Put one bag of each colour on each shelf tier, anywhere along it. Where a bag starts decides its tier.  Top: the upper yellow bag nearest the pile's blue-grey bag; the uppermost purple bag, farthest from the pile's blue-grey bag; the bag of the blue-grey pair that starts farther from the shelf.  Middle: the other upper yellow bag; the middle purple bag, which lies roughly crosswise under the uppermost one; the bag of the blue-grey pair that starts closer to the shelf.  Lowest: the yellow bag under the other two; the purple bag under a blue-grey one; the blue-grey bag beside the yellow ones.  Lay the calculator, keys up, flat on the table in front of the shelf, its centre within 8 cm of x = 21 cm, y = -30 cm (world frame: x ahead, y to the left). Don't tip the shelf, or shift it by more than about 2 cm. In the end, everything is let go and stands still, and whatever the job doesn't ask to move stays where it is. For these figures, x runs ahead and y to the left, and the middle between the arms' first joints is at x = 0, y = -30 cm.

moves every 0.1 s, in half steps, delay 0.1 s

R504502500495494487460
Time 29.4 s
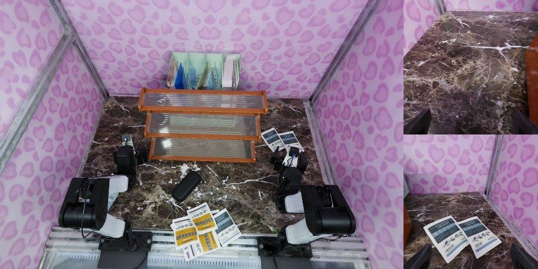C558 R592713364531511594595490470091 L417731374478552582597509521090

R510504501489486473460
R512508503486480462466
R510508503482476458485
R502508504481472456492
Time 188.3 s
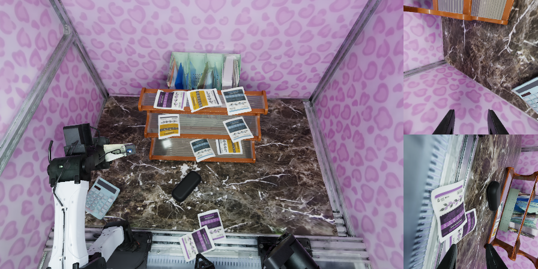C558 R497721263469558576476418553034 L416674345492577563510563423036

hold
hold
hold
R499530506
R499560512
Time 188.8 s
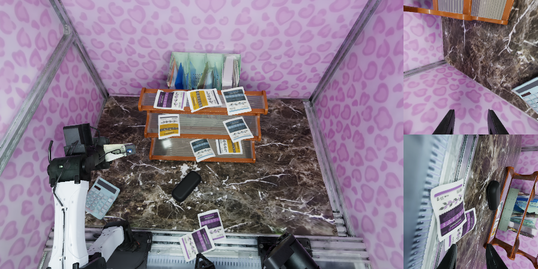C558 R498721263469558576476418552034 L416674345492577563510563423036

R500578518
R500584518
R494574517
R490564515
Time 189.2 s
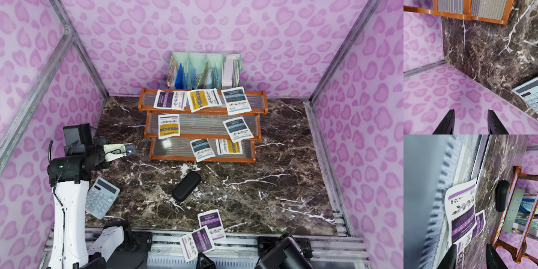C558 R499732265470558576474418552034 L416674345492577563510563423036

R491542511
R491532511
R493526511
R494524521
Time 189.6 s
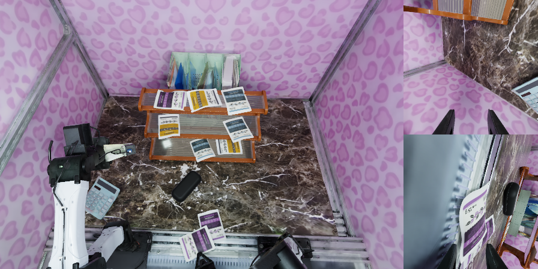C558 R498737265469558575476419553034 L416674345492577563510563423036

R495520528
R493514527
R491508525
R493508525
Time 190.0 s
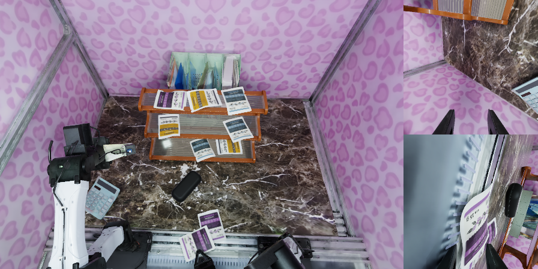C558 R496739267469558575476419553034 L416674345492577563510563423036

R495508528
R495508528
R498508522
R502508514
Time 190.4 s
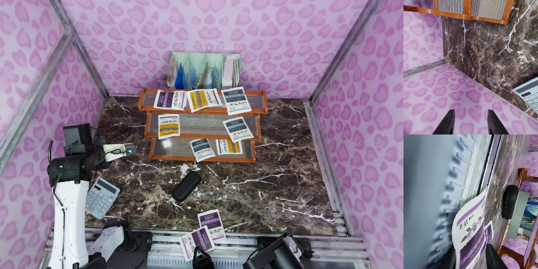C558 R495739270468556576476417551034 L416674345492577563510563423036

R505508509
R505508509
R505508509
R505508509
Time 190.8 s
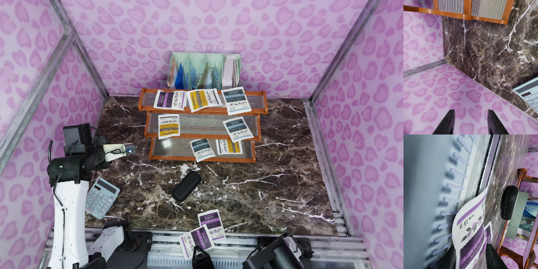C558 R495739271468556576476417551034 L416674345492577563510563423036

R505508507
R506508505
R506508503
R506508505
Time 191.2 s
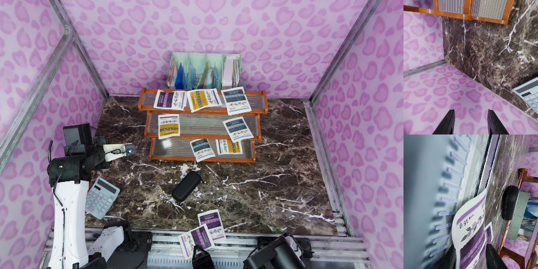C558 R495739271468556576477417551034 L416674345492577563510563423036

R506502505498500498467
R503498508498502498467
R499482508500500498488
R495470506
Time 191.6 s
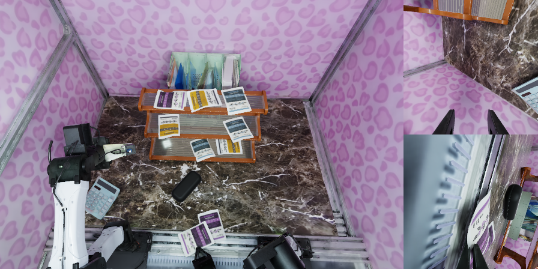C558 R496740272469558576475418552005 L416674345492577563510563423036

R498436496502500502500
R501404486506500503500
R502380478510500505497
R505368474511498507497
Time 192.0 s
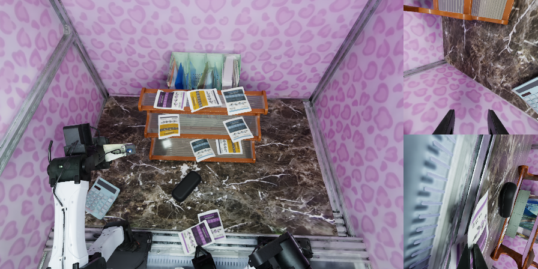C558 R495732271470558575476419553004 L416674345492577563510563423036

R512402485513498505497
R512434499514500503497
R509460507514500503497
R500468504512498505497
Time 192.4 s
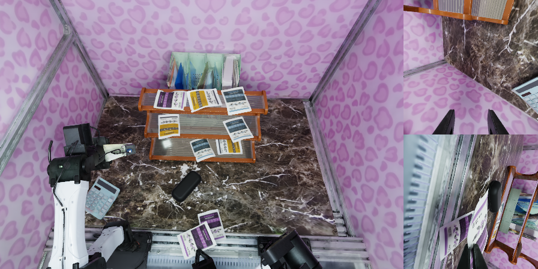C558 R497723269470558576476418552004 L416674345492577563510563423036

R494468499509498507497
R492470499509498509497
R490472499507498509497
R494480499505498507497
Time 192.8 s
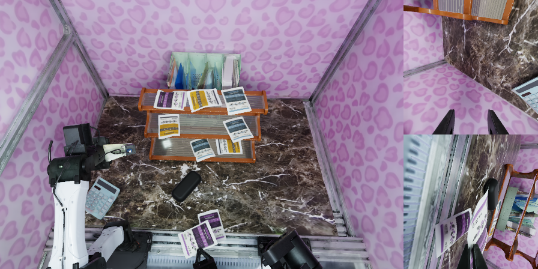C558 R497721269470555578476417550004 L416674345492577563510563423036

R496488500
R498492500
R498496498
hold
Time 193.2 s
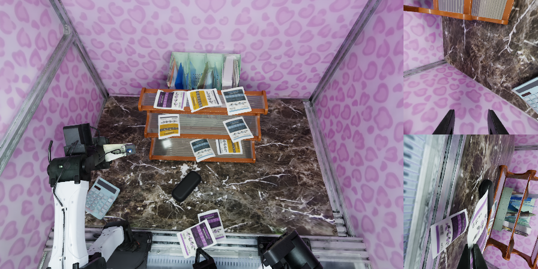C558 R496719269469553579477415548004 L416674345492577563510563423036

hold
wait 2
R500476538498504500498
R502448577498506500498
R504428609496510500498
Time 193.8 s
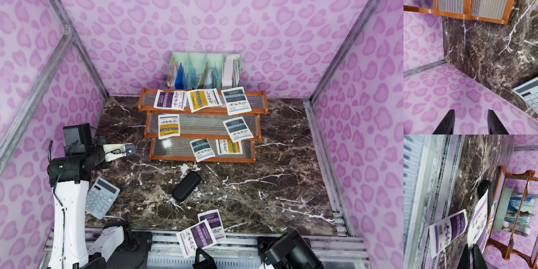C558 R496717271468553578479415549004 L416674345492577563510563423036

R509424624498510496498
R506434617501506490498
R504440613503504486498
R502442613503502486498
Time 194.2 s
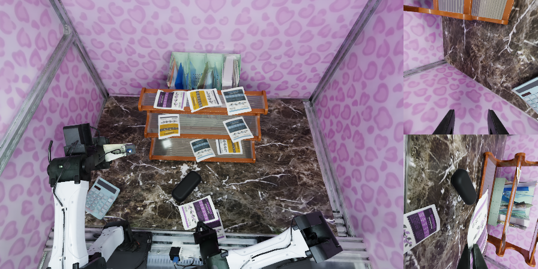C558 R498701293475555580487416553004 L416674345492577563510563423036

R496436612499502488498
R488428609497500494498
R485426607494500495498
R484444595494498495498
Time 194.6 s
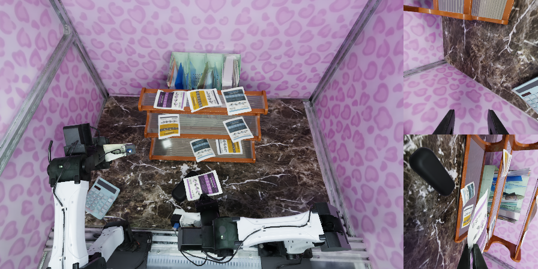C558 R500688313483554582488416553004 L416674345492577563510563423036

R483460583494496495498
R480470574492494497498
R479484550492492499498
R476500556494494501498
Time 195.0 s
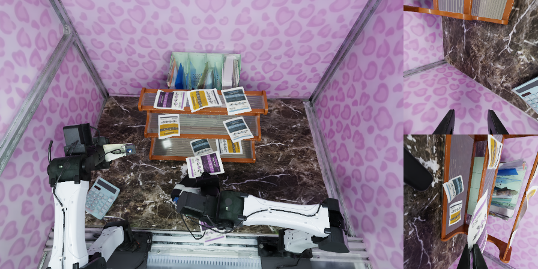C558 R502681325487555582488417554004 L416674345492577563510563423036

R475520566494496501498
R475530584494498501498
R471530563494498501498
R465536561494494503498
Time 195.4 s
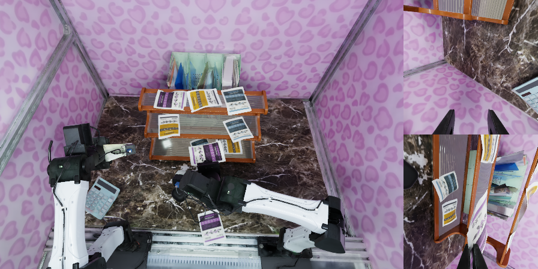C558 R504681337492556582489417555004 L416674345492577563510563423036

R465540567494494503498
R469544585495498506498
R471538567495498506498
R465534567497492506498
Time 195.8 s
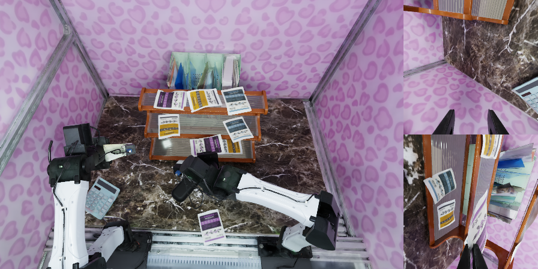C558 R503686347495558581489419557004 L416674345492577563510563423036

R462528574499490508498
R463526579499490508498
R464526591499492508498
R458520590499490510498
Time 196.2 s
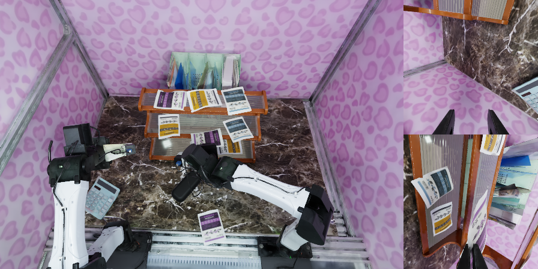C558 R503689356495559581488419558004 L416674345492577563510563423036

R456514588501490510498
R461518578501488510498
R465520565501488508498
R466522557501488508498
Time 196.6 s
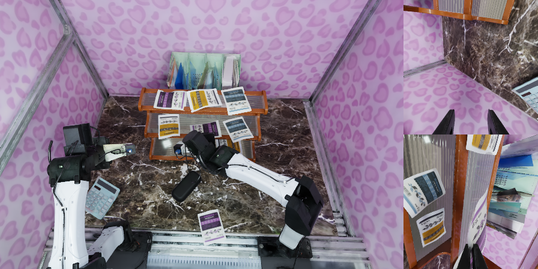C558 R502691367495559580489420558004 L416674345492577563510563423036

R466518551501490508498
R468514539501490510498
R470514535501492510498
R473516531501492508498
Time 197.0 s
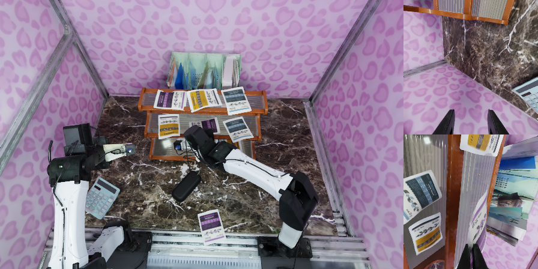C558 R501693372494559580488420559004 L416674345492577563510563423036

R474520533501492508498
R474522533501494508498
R476522534501494508498
R475522531501494508498
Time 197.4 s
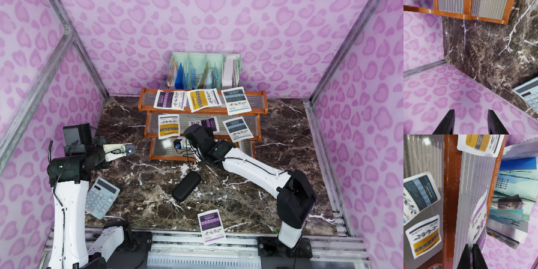C558 R500695374493560580488420559004 L416674345492577563510563423036

R475516527501492508498
R475512524501492508498
R478508522503492508498
R478508522503494508498
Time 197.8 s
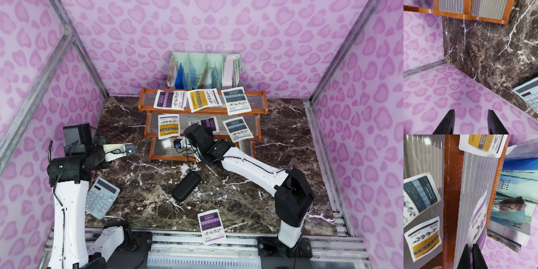C558 R500696375493560580488420559004 L416674345492577563510563423036

R478510520501494508498
R480512520501494508498
R482510516501494506498
R487502511501496506498
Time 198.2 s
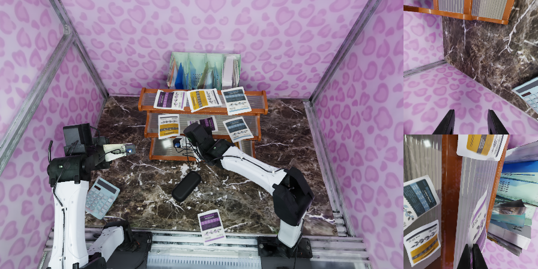C558 R498698377491559580489420558004 L416674345492577563510563423036

R489498505
R494498501
hold
hold
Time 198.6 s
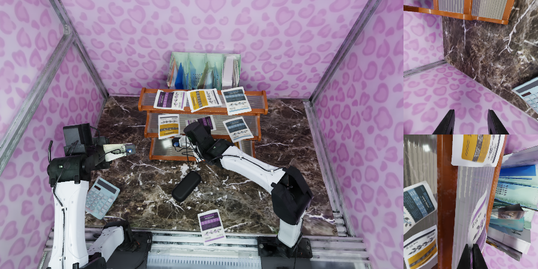C558 R497697378488559580490419558004 L416674345492577563510563423036

hold
hold
R504500478500502498532
R507500456500502498532
R511490431500502498521
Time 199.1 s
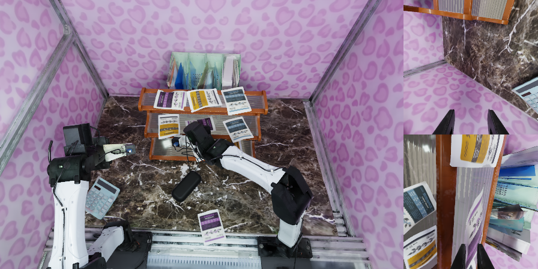C558 R497698377489559580489419558034 L416674345492577563510563423036

R513478413
R516466425
R523448416502506502500
R529444400500508498500
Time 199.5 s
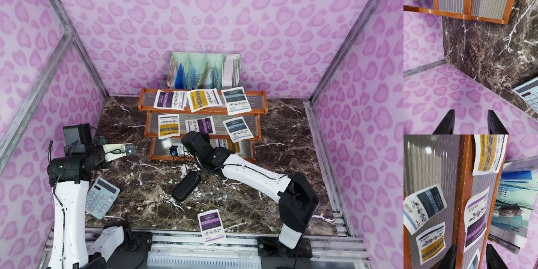C558 R495693366486558580489418557034 L416674345492577563510563423036

R529462415498506496500
R530480445498506496500
R532498479499508494500
R531508489499508492500
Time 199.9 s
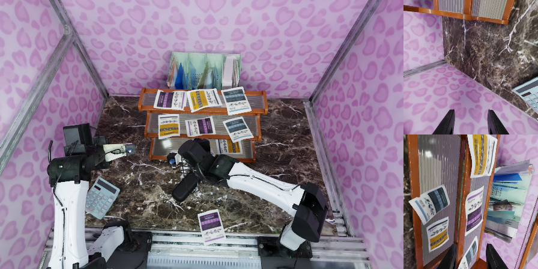C558 R495687357484558580490418557034 L416674345492577563510563423036

R527508491499508494500
R525506491498506496500
R521502492
R513498493
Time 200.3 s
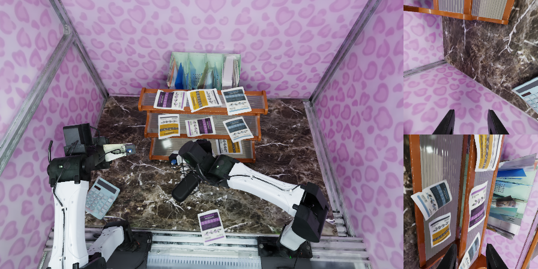C558 R497689356488559580489419558034 L416674345492577563510563423036

R506494497
R502496498
hold
hold
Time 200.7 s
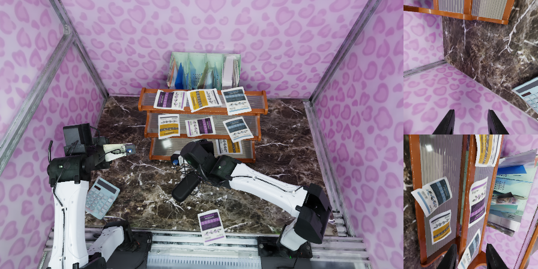C558 R499688355489559580490419558034 L416674345492577563510563423036

hold
R515504496497504510500 L525514489498510504520
R529506491492510519500 L549528477493522509520
R535504490491512527500 L560538470491526511511
R535500492488514533500 L560546464486526515500
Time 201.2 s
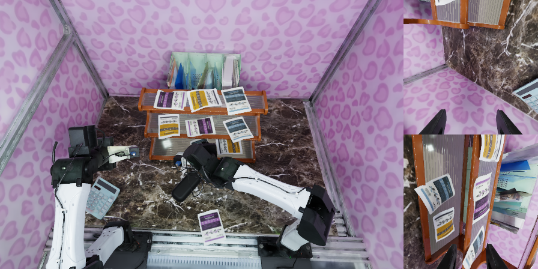C558 R502689354490560580494420559034 L421675344495577563503563423056

R535504490488514537500 L558552464484524516500
R527506491488512535500 L552554463482522516500
R527508489486512537500 L549556459482520516500
R525506489486512539500 L549556457482520518500
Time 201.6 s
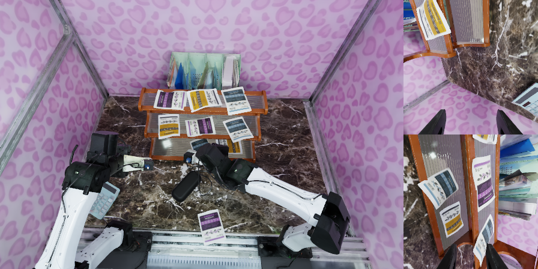C558 R511690352488562578510423563034 L433680340501580560484560421056

R525506491488510537500 L547554459482518518500
R525504489488510539500 L547556459482518518500
R523504490488510541500 L547558459482518520500
R521504490488510539500 L542556460484518520500
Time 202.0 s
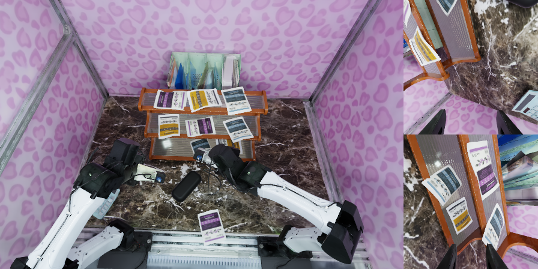C558 R519691350484564575529430566034 L446686334506583555466554423056

R521504490488510539500 L544558462484520520500
R521504490488510539500 L544556462484520522500
R519504490488510537500 L542554464484520520500
R521502490488510539500 L544552462486520521500
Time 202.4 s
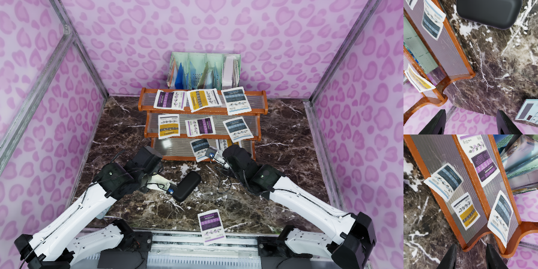C558 R525692348481565573543439566034 L456693330506587549452546425056

R521504490488510539500 L544556462486522523500
R519504490488508537500 L542552464486522521500
R519502490488508539500 L544554464486522521500
R519502490488508539500 L548552465488524519500
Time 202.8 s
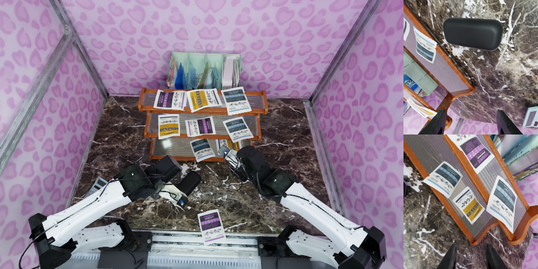C558 R533693346476566572559452564034 L467700324505591541437535431056

R519504490488508537500 L548550467490524519500
R517502490488508539500 L552550467488524519500
R519504488488508539500 L554548468488526519500
R517502490488506537500 L554542470488526517500
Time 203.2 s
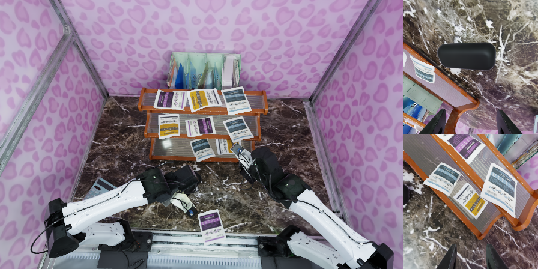C558 R540694344472565571572466560034 L476708319502593535425525439056

R517502488488506537500 L558536468488528515500
R517502488488504539500 L562536466488530515500
R516506486488504537500 L558536466486530515500
R518506486486504537500 L558540464486532517500
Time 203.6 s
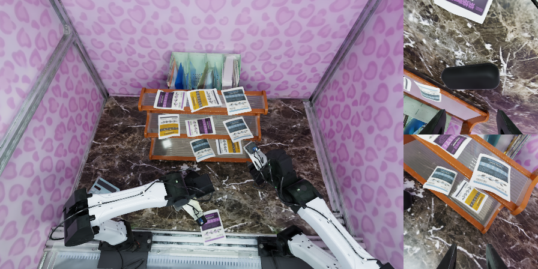C558 R546695343468563571581479555034 L486713316501595532417518448056

R514504485486502537500 L554538464486532517500
R516504486486502535500 L552536463486532517500
R501506486489496527500 L531528471489524513500
R496504485491494523500 L521524476489520513500
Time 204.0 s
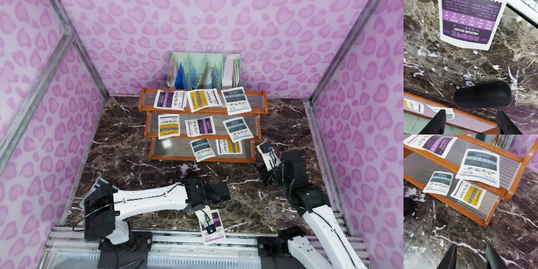C558 R553695341464561571588496548034 L498720311499596527409510461056

R495504487492494521500 L516520478489518513500
R499504490492496519500 L519522476491518513500
R499502492494496517500 L511522475490518515500
R495502493494494515500 L505520476490516515500
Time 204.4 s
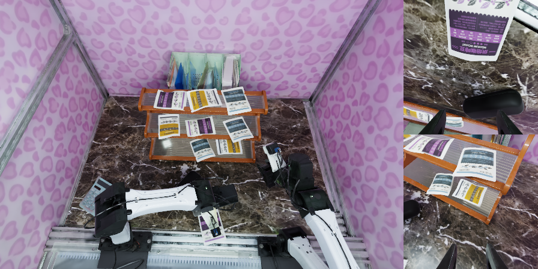C558 R555696340461560570589503546034 L502721310500597525406508466056

R495502493495494513500 L502516480491514513500
R494502495495494513500 L502516482493512513500
R495502493495494513500 L498516480493512513500
R495502493497494514500 L498518480493512513500
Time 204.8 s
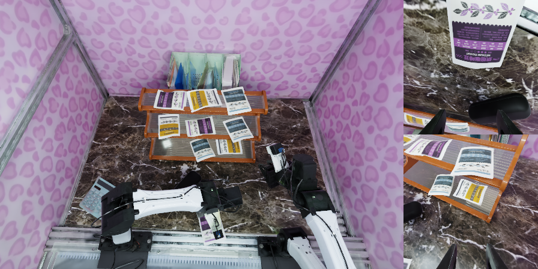C558 R557696339460560569589508545034 L506723309499597523405506471056

R492500495497494512500 L494516481493510513500
R488500497497492508500 L490512485493508513500
R488500499497492506500 L487510487493506511500
R488500499499492506500 L483508486493506511500
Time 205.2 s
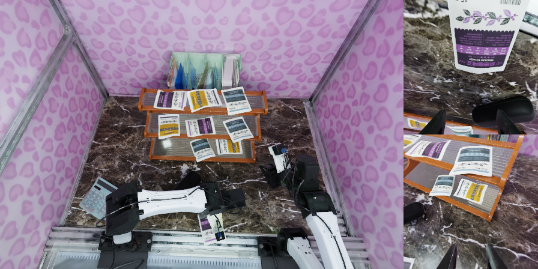C558 R557696339458559569589511544034 L507724308499597523404505473056

R488498499499494506500 L481508488495504512500
R492498499500494504500 L481508488495504512500
R494498501 L483508488495504512500
R498498502 L487506491495504510500
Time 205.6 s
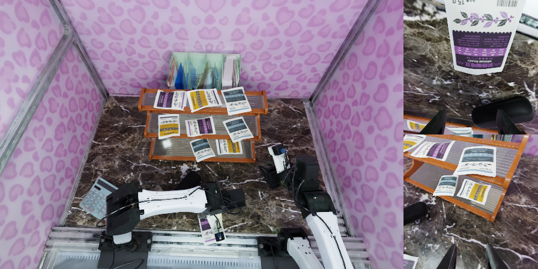C558 R556696338455558568588514546034 L507725307498598521403503474056

R498496502 L490504495497502506500
R500496502 L494500497
R502496502
R502496502
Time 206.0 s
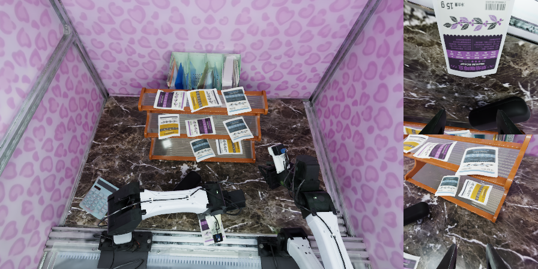C558 R556696338454558568587514547034 L505725306494598520403499475056

R502498502
R500498502
hold
R500496502
hold
R502498502
R500496502
hold
hold
R502496502
R502496502
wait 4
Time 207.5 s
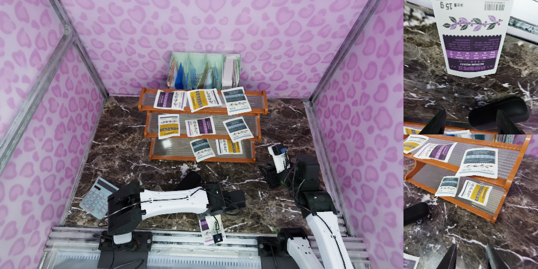C558 R556695338454558568587514547034 L505725306494598520403499475056

hold
L494526515
L491552527
L488564535
L498556538
L504552535
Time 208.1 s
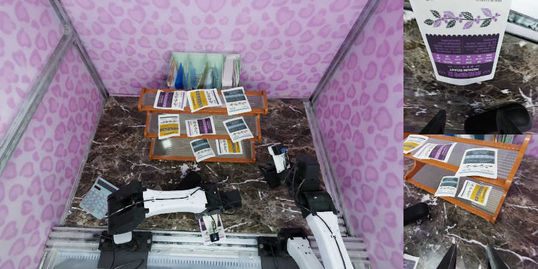C558 R556695338455558568587514547034 L502732308493598519403498475056

L507550529
L504550523
L502544520
L502538518
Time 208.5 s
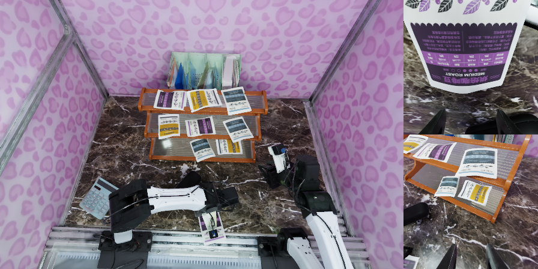C558 R556695338455558568587514547034 L502738311495598520403500476056

L500528516
L501528512
L499530510
L497534510
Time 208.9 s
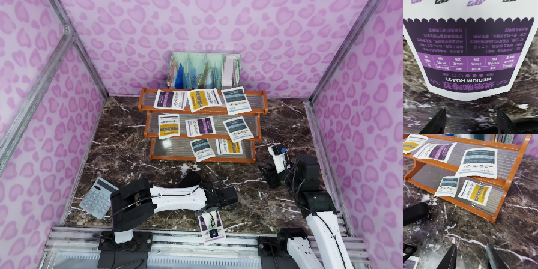C558 R556695338455558568587514547034 L503740312497598520403501476056

L495536508
L495528510
L497522510
L497516510
